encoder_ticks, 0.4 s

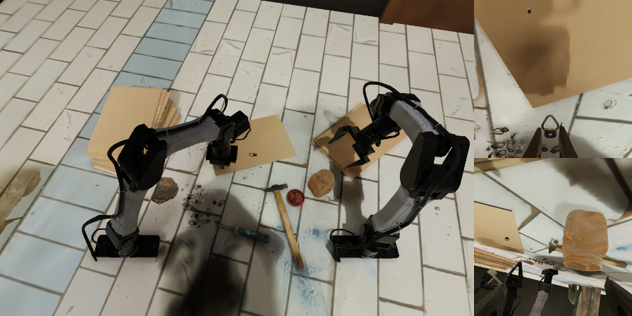R joints -6 100 77 -80 -34 49, 276 -314 142, -13 58 -80, -87 -45 -19, 91. L joints -47 123 97 -66 1 -41, 275 81 62, 0 1 -100, -11 -99 -1, 15. Camera -199 27 932, 50 0 -86, 0 -100 0
1977,3190,2919,1139,1661,2608,91,1511,3445,3157,1301,2055,1581,15

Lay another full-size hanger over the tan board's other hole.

1977,3190,2919,1139,1661,2608,92,1583,3568,3339,1238,2051,1671,0
